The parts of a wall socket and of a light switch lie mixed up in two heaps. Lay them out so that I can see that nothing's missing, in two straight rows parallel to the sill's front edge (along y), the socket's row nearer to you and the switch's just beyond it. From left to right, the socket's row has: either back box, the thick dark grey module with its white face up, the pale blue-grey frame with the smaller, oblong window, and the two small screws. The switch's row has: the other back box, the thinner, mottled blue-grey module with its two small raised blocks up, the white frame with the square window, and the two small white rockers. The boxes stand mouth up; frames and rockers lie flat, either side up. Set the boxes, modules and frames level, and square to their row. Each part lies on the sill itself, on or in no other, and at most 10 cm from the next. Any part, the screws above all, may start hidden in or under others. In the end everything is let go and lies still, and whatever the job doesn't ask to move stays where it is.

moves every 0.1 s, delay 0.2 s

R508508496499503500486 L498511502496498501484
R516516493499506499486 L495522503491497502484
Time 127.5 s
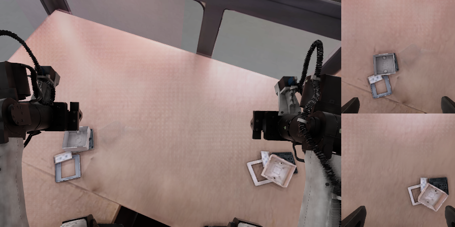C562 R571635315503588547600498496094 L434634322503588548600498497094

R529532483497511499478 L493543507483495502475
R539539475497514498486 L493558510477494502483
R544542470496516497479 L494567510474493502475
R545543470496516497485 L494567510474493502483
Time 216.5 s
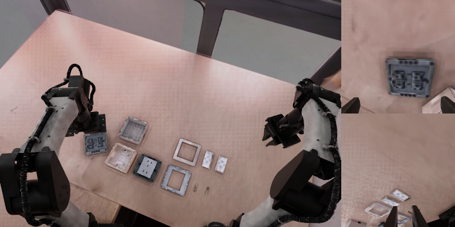C562 R587680317481598492536500407017 L436689332487599504598512515093

L497516483493496502500
L496512487495497502500
L496511489495497502500
L496511489495497502500
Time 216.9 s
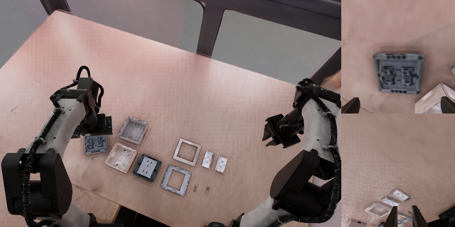C562 R587680317481598492536500407017 L437690330487599502598513516093

L496511489495497502500
L497509491496498502500
L497507494497498501500
L497504497
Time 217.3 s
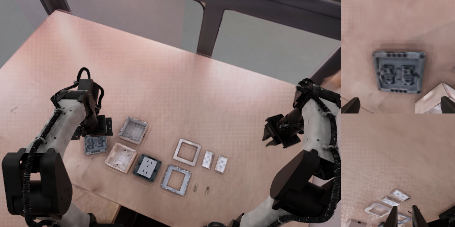C562 R587680317481598492536500407017 L437692328487599499598513517093

L498503498
L498503499
L499503499
L499503499
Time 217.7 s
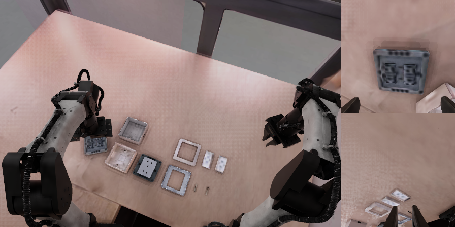C562 R587680317481598492536500407017 L437692328486599499597514518093

L500503499
L500503499
L500502499
L500502499
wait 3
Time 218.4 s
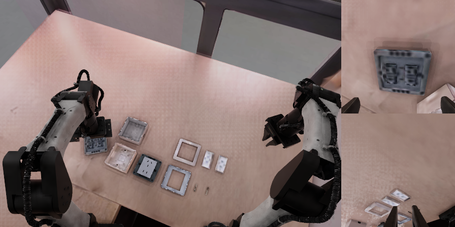C562 R587680317481598492536500407017 L436693328486599497597514518093

L501503502
L501506504501501501500
L501512504
L501516505
L502517506
L502516506
L502513507
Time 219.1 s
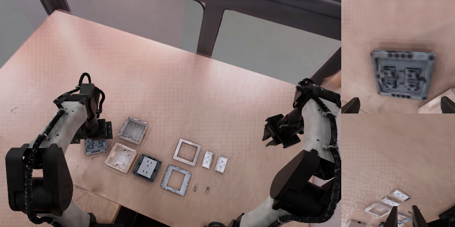C562 R587680317481598492536500407017 L436698327485599496597515518093

L502511507
L501510507502501500500
L501510505
L500507503
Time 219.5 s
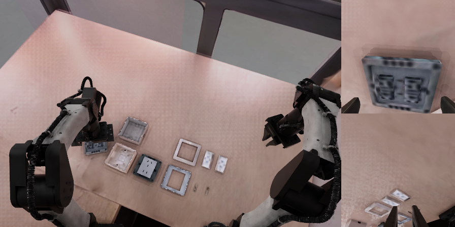C562 R587680317481598492536500407017 L436702327485599496597515518093

L498505501501501500500
L497502503
L497500504502501499500
L497501504502501497500
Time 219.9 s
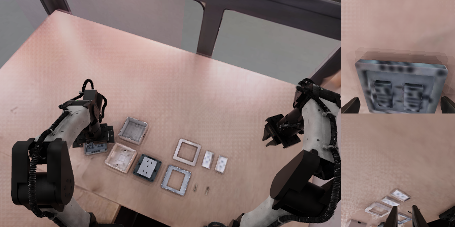C562 R587680317481598492536500407017 L435704326485599495597515519093

L498502503502502496500
L500503503502502494500
L503503503503503492500
L505503504504503490500
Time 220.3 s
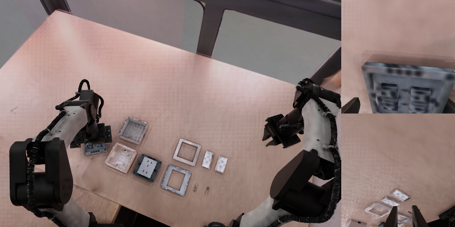C562 R587680317481598492536500407017 L433705326486599495597514520093

L506503505504503489500
L507503506505503489500
L509502507505504489500
L510501507504504491500
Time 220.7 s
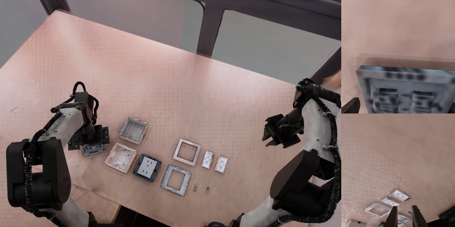C562 R587680317481598492536500407017 L432707326492600496597508521093

L512500506504504493500
L511499506503504494500
L510499505503503495500
L509499505503503496500
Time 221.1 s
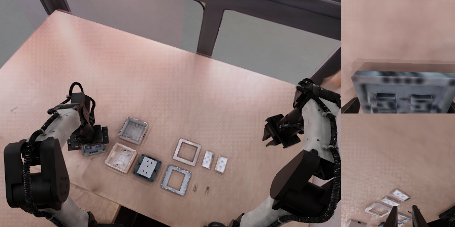C562 R587680317481598492536500407017 L433707326496600497598504521093

L509499505503503496500
L509499505503503496500
L507498504502503497500
L504498503502502498500
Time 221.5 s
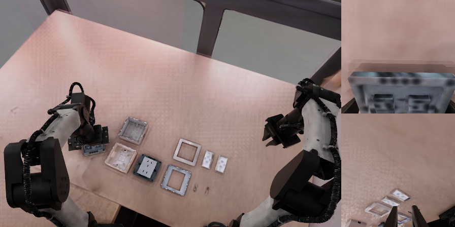C562 R587680317481598492536500407017 L434707326499600498598502520093

L503498502
L502498502
L501497501
L500497501
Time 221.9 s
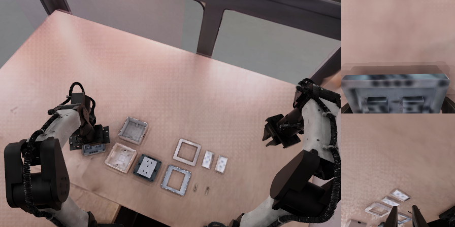C562 R587680317481598492536500407017 L435708327500600499598500519093

L500497501
L500497501
L500497501
L500497502
L500497502
L499497502
L499498502
L499498502
L499497502501500500476
L499498501500500500476
L499498501500500500487
